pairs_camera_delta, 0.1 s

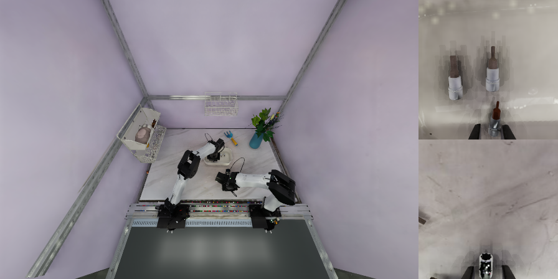R 141 354 873, 3 47 88, 100 -5 -1, 23. L 34 174 1010, -1 53 85, 100 8 -3, 18. Camera 919, 0 -63 -77

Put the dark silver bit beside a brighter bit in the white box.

R: position x=-4 y=+1 z=+8 rotation rx=+0.1 ry=-1.5 rz=+0.0 grip=+1 | L: position x=+7 y=-34 z=-40 rotation rx=+1.0 ry=+1.5 rz=-0.6 grip=-1
